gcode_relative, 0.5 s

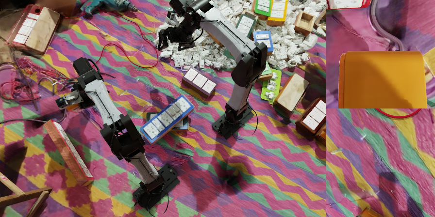R 365 -157 224, 22 41 -89, -35 -81 -46, 94. L 452 263 134, 28 52 -81, 96 -20 20, 42. Camera -26 212 1073, 24 -20 -95, -65 -76 0

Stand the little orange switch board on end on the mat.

T1 G91 G1 X-0.3 Y0.2 Z-0.6 A-0.2 B0.1 C0.1 S94.3
T2 G91 G1 X-5.1 Y2.6 Z-1.5 A1.2 B2.3 C0.4 S0.0
